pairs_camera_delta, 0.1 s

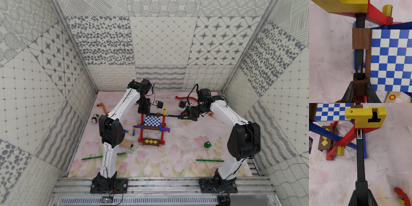R 180 89 858, -69 39 61, 12 -77 63, 16. L -44 63 862, 23 60 77, -8 80 -60, 20. Camera 881, 0 -64 -77

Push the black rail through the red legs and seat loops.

R: position x=-19 y=-3 z=+1 rotation rx=+0.1 ry=-1.8 rz=+0.2 grip=-16 | L: position x=+10 y=-1 z=+0 rotation rx=+0.1 ry=+1.3 rz=-0.9 grip=-20
